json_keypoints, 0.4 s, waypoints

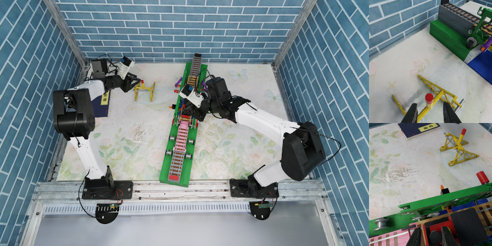R 300 -20 183, 32 72 -61, 91 -42 -1, 24. L 501 221 139, 56 -69 -45, -76 -65 6, 31. Camera -171 13 890, 49 -3 -87, -1 -100 2
{"right": {"points": [260.7, -106.1, 256.5, 279.4, -10.4, 183.2, 319.6, -29.0, 182.6]}, "left": {"points": [433.9, 303.9, 193.9, 481.8, 204.2, 141.0, 520.0, 237.1, 137.8]}}

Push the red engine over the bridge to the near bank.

{"right": {"points": [261.9, -105.6, 257.6, 282.9, -9.7, 185.2, 322.5, -28.9, 184.6]}, "left": {"points": [433.9, 303.9, 193.9, 481.8, 204.1, 141.0, 520.1, 237.1, 137.8]}}
